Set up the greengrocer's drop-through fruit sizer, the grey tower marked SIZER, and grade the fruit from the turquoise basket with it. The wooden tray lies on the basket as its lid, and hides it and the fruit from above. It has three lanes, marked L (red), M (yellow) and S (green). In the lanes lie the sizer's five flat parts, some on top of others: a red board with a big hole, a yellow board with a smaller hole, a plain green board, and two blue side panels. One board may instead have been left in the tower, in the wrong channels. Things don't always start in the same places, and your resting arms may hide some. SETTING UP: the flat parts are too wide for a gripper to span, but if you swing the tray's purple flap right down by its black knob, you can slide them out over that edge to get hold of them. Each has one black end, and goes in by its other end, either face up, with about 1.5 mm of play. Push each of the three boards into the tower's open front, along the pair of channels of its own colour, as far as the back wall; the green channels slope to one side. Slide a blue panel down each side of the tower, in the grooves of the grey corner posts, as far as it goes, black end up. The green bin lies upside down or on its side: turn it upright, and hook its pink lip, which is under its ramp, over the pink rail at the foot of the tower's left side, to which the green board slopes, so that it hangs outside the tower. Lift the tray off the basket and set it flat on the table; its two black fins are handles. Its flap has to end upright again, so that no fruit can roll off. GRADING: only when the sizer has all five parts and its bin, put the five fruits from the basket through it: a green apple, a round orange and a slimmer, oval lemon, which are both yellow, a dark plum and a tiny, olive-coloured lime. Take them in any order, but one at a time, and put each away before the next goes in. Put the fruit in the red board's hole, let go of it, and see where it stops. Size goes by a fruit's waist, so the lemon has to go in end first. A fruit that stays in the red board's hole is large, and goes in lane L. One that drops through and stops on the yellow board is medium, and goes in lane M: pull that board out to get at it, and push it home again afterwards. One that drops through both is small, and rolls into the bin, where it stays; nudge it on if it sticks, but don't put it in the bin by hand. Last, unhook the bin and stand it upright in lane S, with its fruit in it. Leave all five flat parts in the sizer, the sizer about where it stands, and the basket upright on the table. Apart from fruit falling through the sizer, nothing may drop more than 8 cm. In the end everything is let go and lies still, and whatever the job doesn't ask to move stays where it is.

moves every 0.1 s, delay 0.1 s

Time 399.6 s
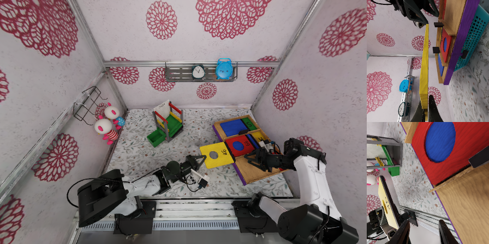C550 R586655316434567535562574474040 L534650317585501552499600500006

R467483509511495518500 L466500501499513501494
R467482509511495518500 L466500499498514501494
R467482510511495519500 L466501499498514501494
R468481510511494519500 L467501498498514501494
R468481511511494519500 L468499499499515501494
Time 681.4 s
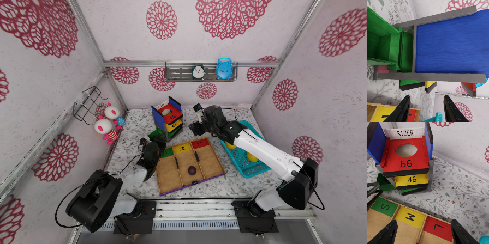C550 R522638360453562563580499560074 L475665357518524595522405520048

R552524488486512486500 L492495498496501506500
R552524488486512486500 L492495498496501506500
R553525486486512486500 L494495499498501504500
R554525485486511486500 L496495500499501503500
R554525484486511487500 L497495500
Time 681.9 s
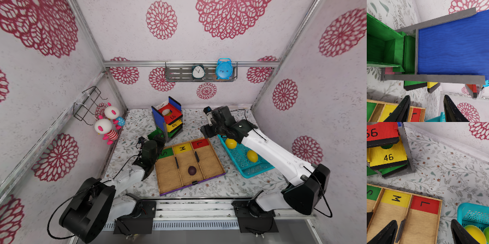C550 R539643356471575559587495549074 L473665356517530594528407525048

R553523484486511487500 L497493501
R553523484486511486500 L497491502
R552523483486510486500 L497489502
R552523482486510486500 L498490502
R553522481485510486500 L499493501
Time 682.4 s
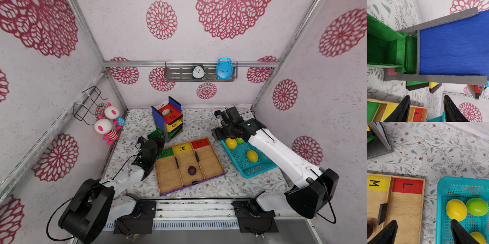C550 R557649352488585552592490538074 L472664356517531594529408525048

R552521481485509486500
R552520481485509485500
R552520479485509485500
R552520479485508485500
R553520479485508485500
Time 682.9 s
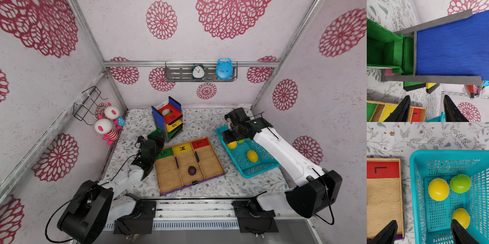C550 R573654349503591542595484527074 L472663356517530594529407524048

R553519478484508486500
R551518478484508486500
R551518478484508486500
R550519478483507486500
R550520478482507486500
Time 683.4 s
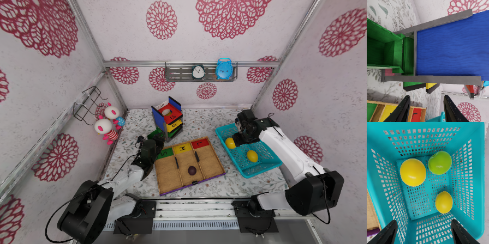C550 R593659344521594528595474516074 L472663356517530594529407525048

R549525478482507486500
R546530478481507487500
R542531479482506488500
R531522485485503491500
R520522490489501493500
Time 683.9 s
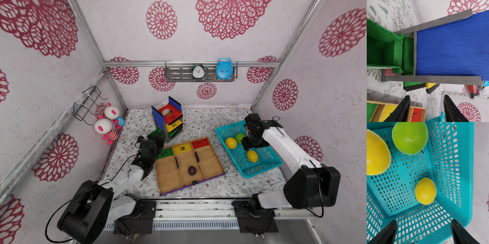C550 R609667338535593512593464509074 L472663356517530594529407524048

R512524494491499495500
R508527493492499496500
R508525494492499496500
R508521495493499497500
R507518496493499497500
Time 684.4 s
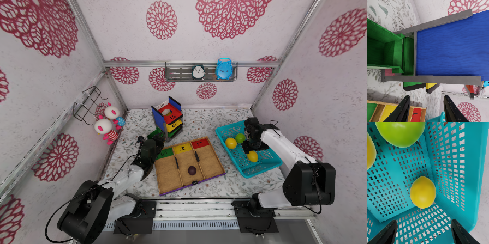C550 R612674337537592509592462509074 L472663356517530594529407524048

R507517495493500497500
R507517494492500497500
R507518492492500497500
R507517492492500497500
R507514491492500497500
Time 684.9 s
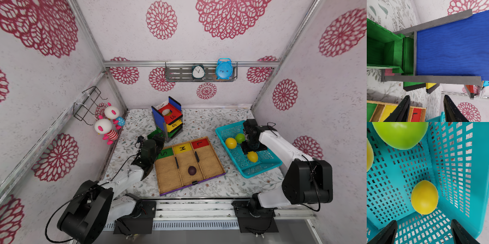C550 R612677338537592510592462509074 L472663356517530594529407524048

R507511492492500497500
R507509492492500497500
R507509491492500497500
R507509491492500497500
R507509490492500497500
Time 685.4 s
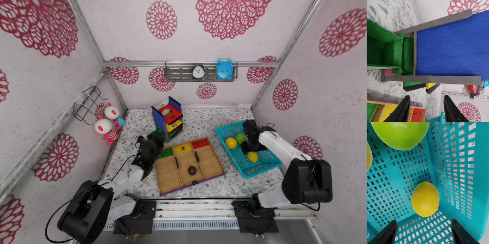C550 R612678339538592510592461509074 L472663356517530594529407524048

R506507491492500498500
R504504492494499499500
R502501495497499499500
R500499498
hold
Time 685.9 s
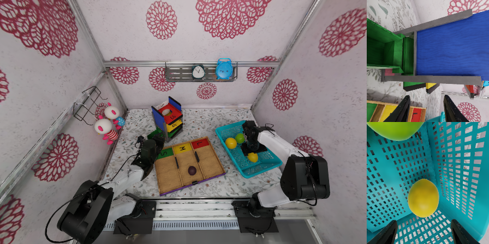C550 R614681337540592505591460511074 L472663356517530594529407524048

hold
hold
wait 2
R501501500500504500509
R503504501501507500509
R506512501501507500500
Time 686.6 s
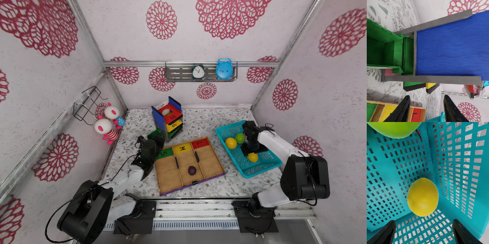C550 R614681336540591504591460511080 L472663356517530594529407524048

R508521502501506500500
R510525502501505500500
R510525504502503500500
R508520507503502500500
R506512508503501500500
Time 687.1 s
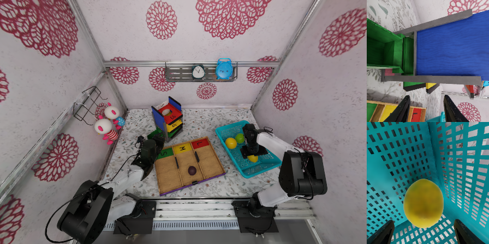C550 R616688335540592500591460507083 L472663356517530594529407524048

R505510508503501500500
R505510507
R505512504
R505512504
R504512504
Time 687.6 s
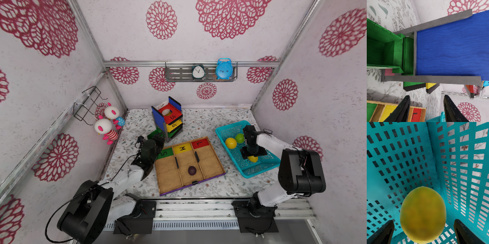C550 R618692335540592501591460506083 L472663356517530594529407524048

R505511504
R504509504
R503506504
R502504504
R502503503
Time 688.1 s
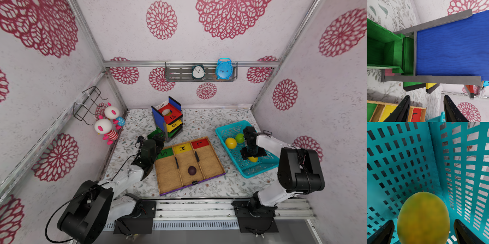C550 R619694336540592501591460506083 L472663356517530594529407524048

R502503502
R502503502
R501503501
R501502501
hold
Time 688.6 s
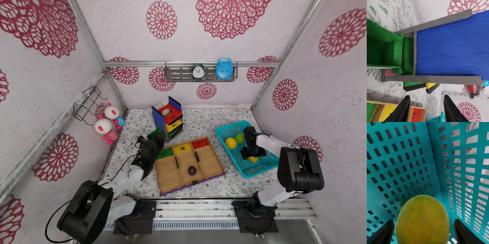C550 R619695336540592501591460506083 L472663356517530594529407524048

hold
hold
R499500500500500500495
R499500500500500500495
R499500500500500500494
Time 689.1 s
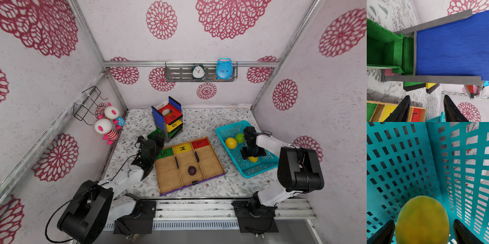C550 R619695336540592501591460505081 L472663356517530594529407524048

R500500500500500500494
R500500500500500500494
R500500500500500500494
R499500500500500500494
R500500500500500500494
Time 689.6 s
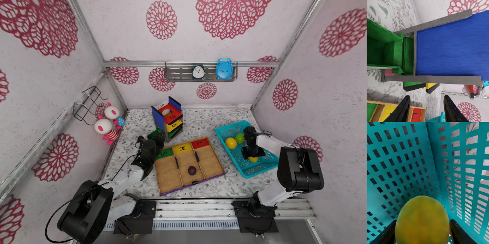C550 R619695336540592501591460505070 L472663356517530594529407524048

R500500500500500500494
R499500500500499500494
R500500500500500500494
R500500500500500500494
R500500500500500500494
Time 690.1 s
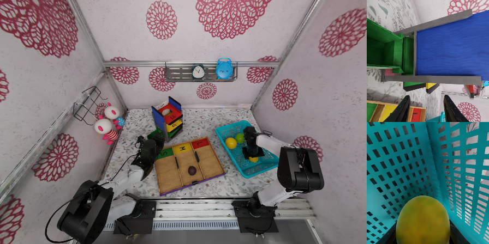C550 R619695336540592501591460505059 L472663356517530594529407524048

R500500500500500500494
R500500500500500500494
R500500500500500500494
R500500500500500500494
R500500500500500500495
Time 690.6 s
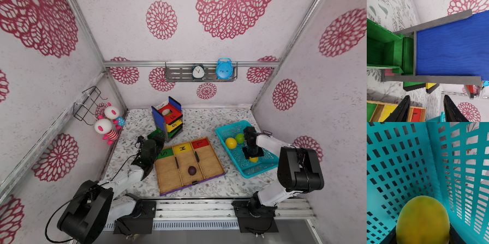C550 R619695336540592501591460505053 L472663356517530594529407524048

R500500500500500500495
R500500500500500500507
hold
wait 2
R499488502502500500500 L502501501501499499500
R498477504505500500500 L503502501502499498500
